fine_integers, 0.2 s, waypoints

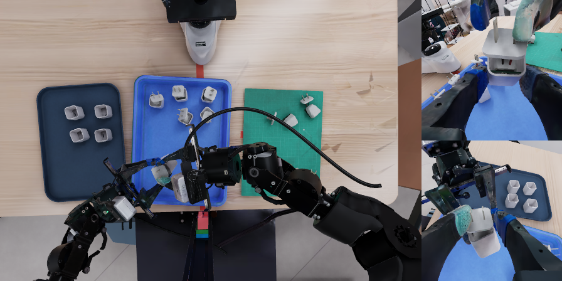R 226 78 203, -8 93 -37, 98 15 16, 27. L 230 82 155, 54 -84 -4, -82 -52 -24, 31. Camera 298 -14 724, -3 -2 -100, -4 -100 2
22619,7841,20303,-12882,-16760,-10567,2685,23008,8199,15506,15904,-11418,17521,3100

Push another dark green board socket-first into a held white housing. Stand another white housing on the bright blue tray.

22501,7909,20674,-12753,-16646,-10600,2684,23009,8185,15527,15910,-11418,17517,0
